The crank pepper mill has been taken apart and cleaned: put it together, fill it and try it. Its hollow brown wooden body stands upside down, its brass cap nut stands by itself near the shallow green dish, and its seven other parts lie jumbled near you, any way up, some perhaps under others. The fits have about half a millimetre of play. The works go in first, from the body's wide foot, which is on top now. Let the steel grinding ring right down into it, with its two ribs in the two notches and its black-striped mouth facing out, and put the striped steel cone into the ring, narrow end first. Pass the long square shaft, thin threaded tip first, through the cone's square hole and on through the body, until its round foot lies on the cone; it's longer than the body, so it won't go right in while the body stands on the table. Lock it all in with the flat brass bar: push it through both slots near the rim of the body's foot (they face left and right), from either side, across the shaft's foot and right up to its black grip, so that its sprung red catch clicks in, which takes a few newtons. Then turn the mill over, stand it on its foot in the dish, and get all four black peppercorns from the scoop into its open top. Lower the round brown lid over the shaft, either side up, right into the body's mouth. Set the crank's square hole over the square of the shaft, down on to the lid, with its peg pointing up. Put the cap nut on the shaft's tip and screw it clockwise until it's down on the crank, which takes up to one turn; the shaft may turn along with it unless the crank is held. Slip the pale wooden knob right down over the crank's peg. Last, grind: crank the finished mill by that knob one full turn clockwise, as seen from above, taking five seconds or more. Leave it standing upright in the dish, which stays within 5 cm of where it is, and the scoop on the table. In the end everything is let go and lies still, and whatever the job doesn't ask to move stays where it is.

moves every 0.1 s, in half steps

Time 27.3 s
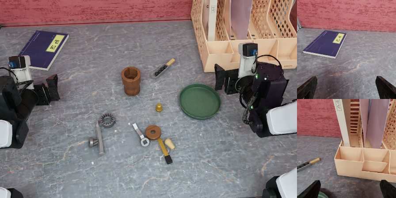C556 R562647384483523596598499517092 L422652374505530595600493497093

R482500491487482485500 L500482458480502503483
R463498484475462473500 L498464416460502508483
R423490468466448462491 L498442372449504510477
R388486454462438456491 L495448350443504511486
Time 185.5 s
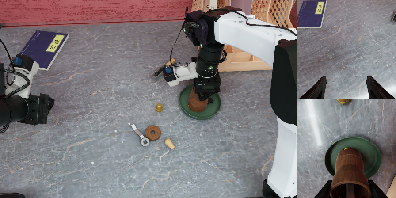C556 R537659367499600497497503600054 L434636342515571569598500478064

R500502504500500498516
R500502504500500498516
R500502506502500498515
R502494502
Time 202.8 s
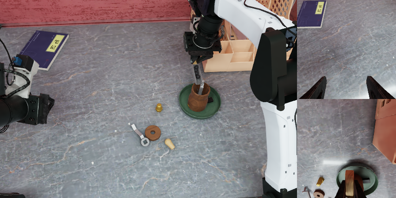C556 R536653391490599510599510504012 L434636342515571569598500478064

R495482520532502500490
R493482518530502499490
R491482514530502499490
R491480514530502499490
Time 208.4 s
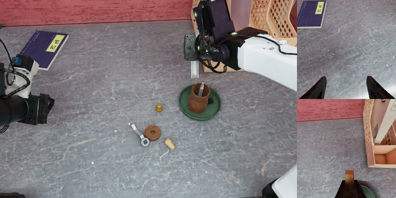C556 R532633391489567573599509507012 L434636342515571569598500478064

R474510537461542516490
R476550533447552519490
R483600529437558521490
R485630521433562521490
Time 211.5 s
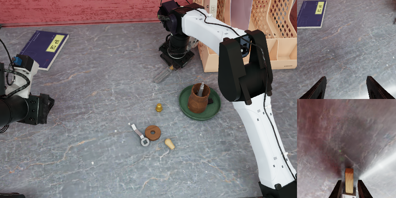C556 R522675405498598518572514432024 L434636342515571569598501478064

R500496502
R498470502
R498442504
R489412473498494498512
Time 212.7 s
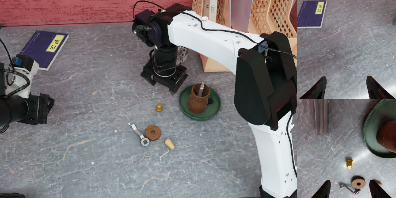C556 R510655364503600505583500445060 L434636342515571569598501478064

R449486357498494502500
R456518382496492502500
R465550406496492502500
R478542451
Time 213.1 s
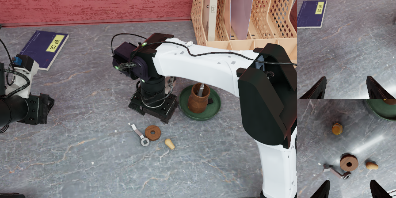C556 R504661343506600499588494452062 L434636342515571569598501478064

R485518483502502506500
R486492505506504508500
R490488506506502508500
R494488504504502506500
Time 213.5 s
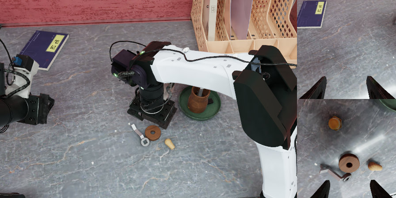C556 R503663342504600500588496452062 L434636342515571569598501478064

R494488502504502504500
R498488500
R498488500
R500490502
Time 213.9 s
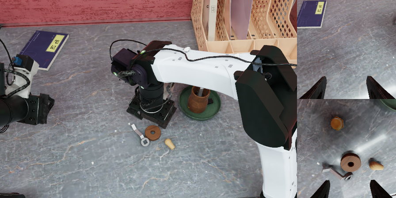C556 R502662342503600501587498451062 L434636342515571569598501478064

R500494500
hold
hold
hold
R504518498
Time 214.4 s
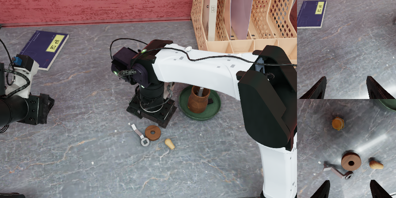C556 R502661342502600501587498451062 L434636342515571569598501478064

R504536494500498500500
R504548492
R498546494502496502500
R492530500504496504500
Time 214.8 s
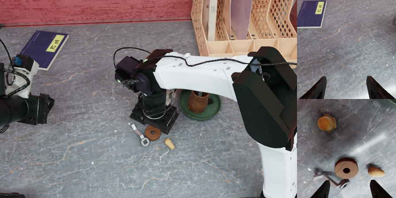C556 R504668341504600500587497451062 L434636342515571569598501478064

R490526502504496504500
R490524502
R490526500
R492522498
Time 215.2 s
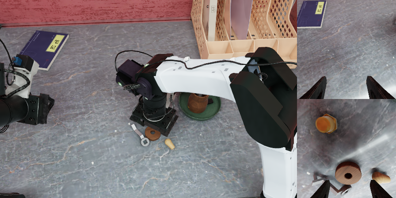C556 R504670341502600502587499451062 L434636342515571569598501478064

R494522498
R496526496
R498530496
R498532496
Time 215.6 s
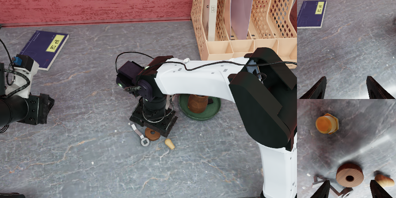C556 R503672342500600503587501451062 L434636342515571569598501478064

R498528496498496496500
R498526494498496496500
R500526494496496494500
R502526492496496494500
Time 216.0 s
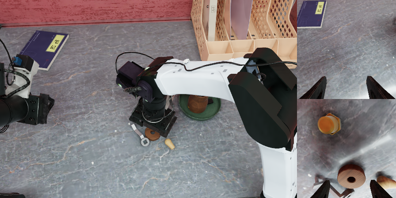C556 R503672342500600503587502451062 L434636342515571569598501478064

R502524492496496494500
R502524492496496494500
R502522494496496494500
R502516496
R502506498
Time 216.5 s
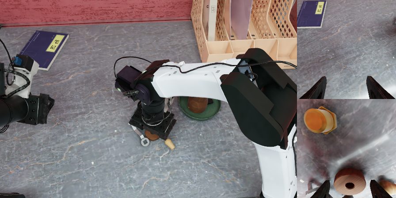C556 R503675341502600501588499452062 L434636342515571569598501478064

hold
hold
hold
R500498502500500500460
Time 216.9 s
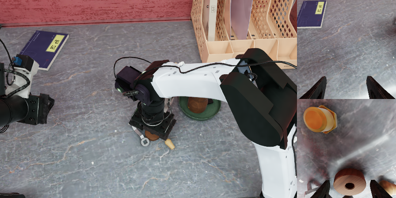C556 R503675341502600501588499452054 L434636342515571569598501478064

R500498502500500500460
R500498502500500500460
R500498502500500500460
R500498502500500500460
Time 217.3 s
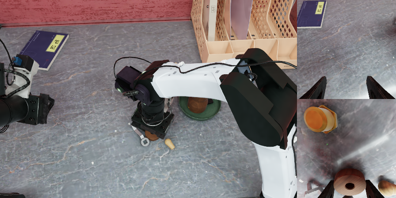C556 R503675341502600501588499453047 L434636342515571569598501478064

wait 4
R500472502
R500448502
R517408515502510500490
R539380526502518502490
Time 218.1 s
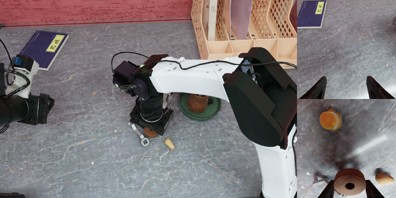C556 R503669342503600501588498452047 L434636342515571569598501478064

R566362537502524502490
R588360550502526502490
R602374551500524500490
R608388547496518496490
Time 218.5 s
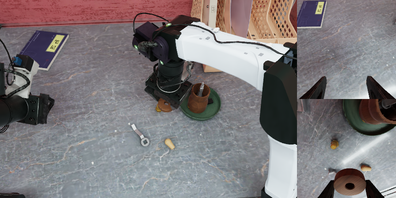C556 R514650352501600502580501440047 L434636342515571569598501478064

R612400548496516496490
R614404550496516498490
R600436539496516498490
R581466526496516498490
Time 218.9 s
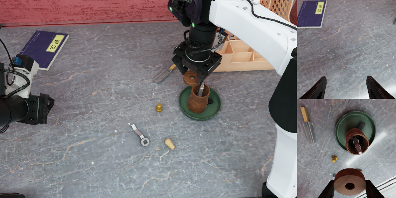C556 R531637363501600502572501430047 L434636342515571569598501478064

R559492513494512498490
R541498512496510498490
R529498513498508500490
R519508511500506500490
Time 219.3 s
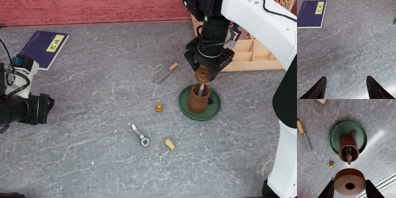C556 R538637365503600500568498427047 L434636342515571569598501478064

R510516506
R504522502
R502524502
R502524504
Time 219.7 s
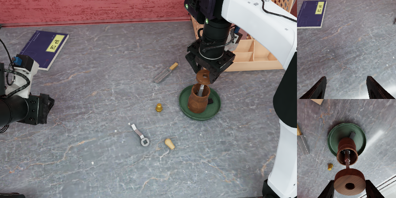C556 R538639364503600499568497426047 L434636342515571569598501478064

R500522506
R502518506
R500510506
R500506506
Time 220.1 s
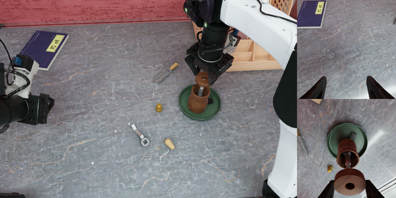C556 R538641365503600499568497426047 L434636342515571569598501478064

R502504504
R502504502
R502504502
R502502500
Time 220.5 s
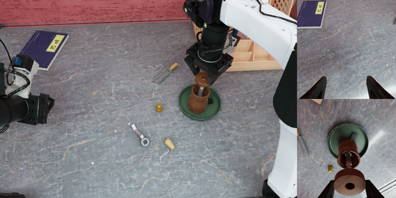C556 R538642365503600499568497426047 L434636342515571569598501478064

R502500500
hold
R502496502
R502494502
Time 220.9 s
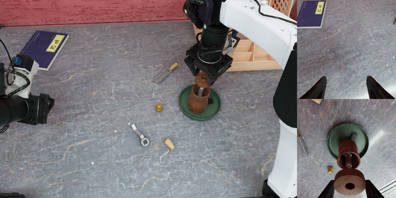C556 R538643365503600499568497426047 L434636342515571569598501478064

R502494500
R502494500
R502494498
R500494498
hold
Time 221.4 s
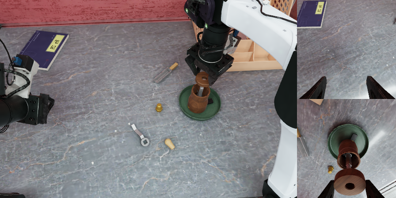C556 R539642365503600500567498426047 L434636342515571569598501478064

hold
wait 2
R500508500
R502516502
R502522502
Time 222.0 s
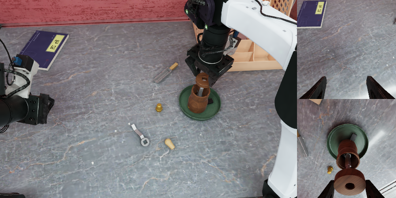C556 R539643365503600499567498426047 L434636342515571569598501478064

R500524504
R498524506
R498524508
R498522508
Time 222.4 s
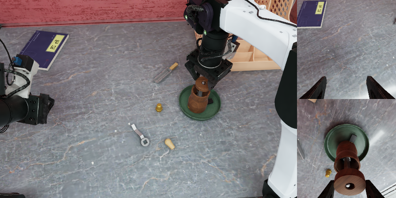C556 R539647364503600499567497426047 L434636342515571569598501478064

R498520508
R498520506
R498518506
R498518504
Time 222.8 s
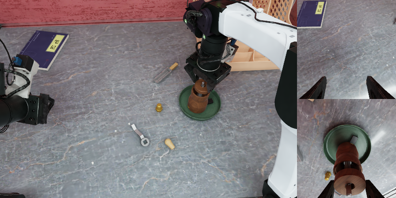C556 R539650365503600500567498426047 L434636342515571569598501478064

R498518504
R498516502
R500510502
R498504502
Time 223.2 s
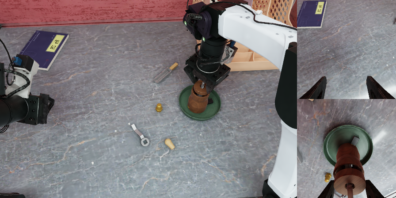C556 R539652365503600500567498426047 L434636342515571569598501478064

R498504502
R498504502
R500504502
R500504500
R500504500
R500504500
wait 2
R500506500
R500508500
R500510500
R500510500
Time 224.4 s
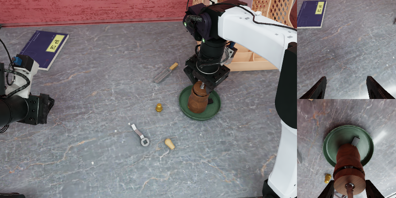C556 R539653365503600500567499426047 L434636342515571569598501478064

R500510500
R500510500
R500508500
R500506500
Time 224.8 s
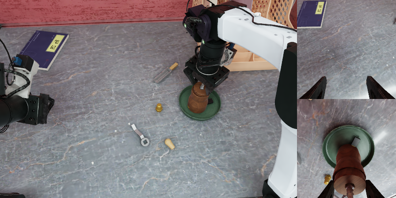C556 R539653365502600501567499426047 L434636342515571569598501478064

R500504500
R500504500
R500504500
R500504500
R500504500
R500504500
R500504500
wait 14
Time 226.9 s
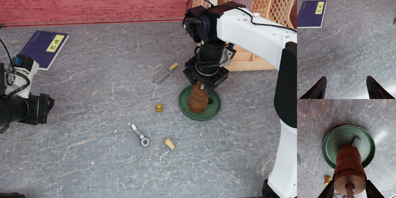C556 R539654365503600500567498426047 L434636342515571569598501478064

hold
hold
R500498498500500500514 L526506495480480497489
R500498498500500500512 L552510493460462492489
R500470498500500500511 L595512489450448490488
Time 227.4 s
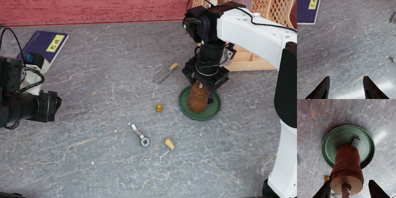C556 R539654365503600500567498426058 L442636343515577562598497481053

R498442500 L607522483446432491493
R502422500512486499500 L614536472446428493491
R504410498522472497500 L610534469452426496494
R523420481534452492500 L608538471454426498491
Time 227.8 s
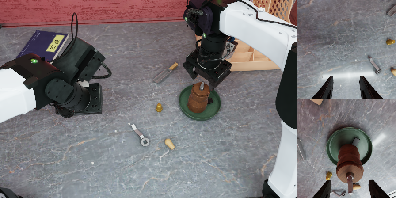C556 R540647366504600504572500430058 L468640342506591541600491505042

R535418474547438488500 L610542471454428498494
R548430466557428487500 L608552469450428500500
R551440476563422487500 L610560463444428497500
R555452483565420487500 L578578462442432497500
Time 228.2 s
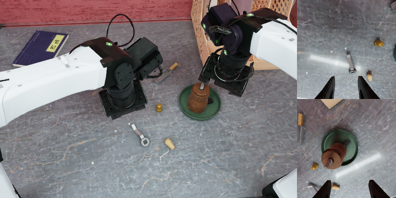C556 R548641356505596526591507459058 L490648344501598521593492536038

R555456489567420489500 L546594458442438497500
R548460498569420489500 L508568456456456502500
R540460502571418487500 L492536466470472505500
R520460509571414489500 L487506477484484503500
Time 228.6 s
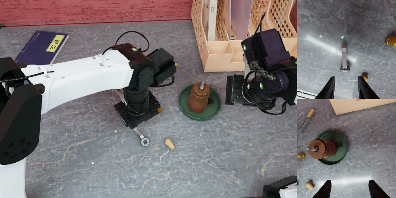C556 R560640350497586550600507494058 L495658341500600504585497553038

R503458516571412489500 L485500483488490505500
R485458523554430493500 L483500485490492506500
R471456527540450498500 L483500485490494508500
R467454526528468501500 L483502487492496508500
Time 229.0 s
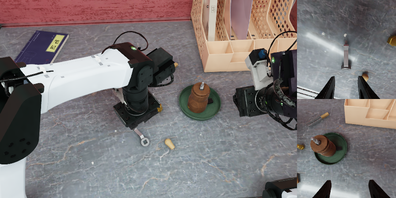C556 R562639350486577563598501522058 L495657340500600502583499556038

R473462521522480505500 L487502489494498506500
R479466515518486505500 L492504494
R481468513516490507500 L494506498
R486472509514492507500 L498504500
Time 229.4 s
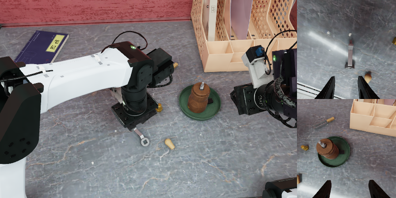C556 R560637351481573565596500528058 L493657339498600500582502557038

R490478508510496504500 L500504500
R496486504506498502500 L500504500
R498494502
hold
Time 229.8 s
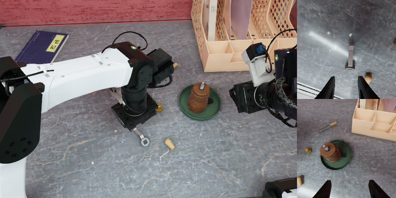C556 R559635352479571567596500529058 L493658339498600499582502557038

hold
L506520502502502498500
L510536502502502496500
L512552503502504494500
L512556501502504494500
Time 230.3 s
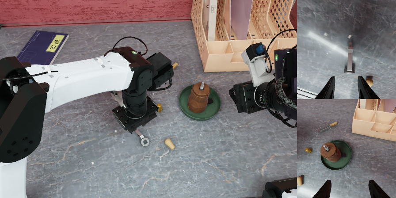C556 R559635352479571567596500530058 L493662339498600499582502557038

L512542503502504494500
L514534505504504494500
L512528505504504494500
L508530500502504496500
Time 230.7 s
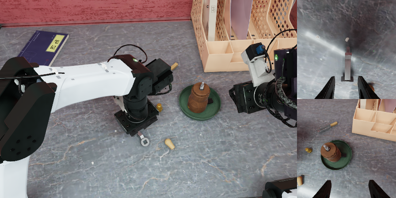C556 R559635352479571567595500530058 L494667340500600500582499557038

L506524498
L506522498
L504522498
L502524496
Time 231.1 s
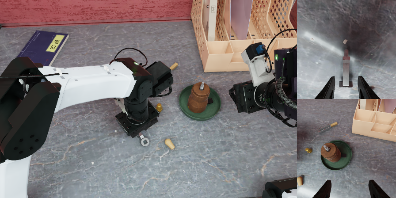C556 R559635352479571568595500530058 L495669340501600501582499557038

L502526496
L502522496
L502514496
L502510496
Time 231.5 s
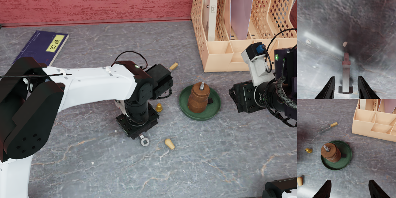C556 R559635352479570568596501530058 L495671340501600501582499557038

L502508496
L500508494
L500508494
L500506494
